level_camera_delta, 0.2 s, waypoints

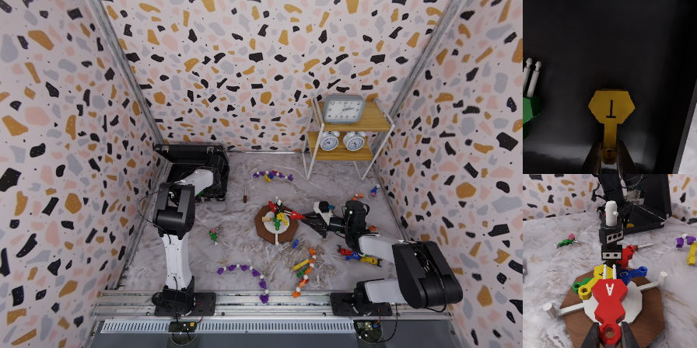R 185 756 401, -91 25 33, 35 2 94, 15. L -196 856 592, -8 94 33, 98 2 18, 15. Camera 879, 2 77 64, 100 -2 0

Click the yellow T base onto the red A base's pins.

R500500500500500500485 L499480482496500501485
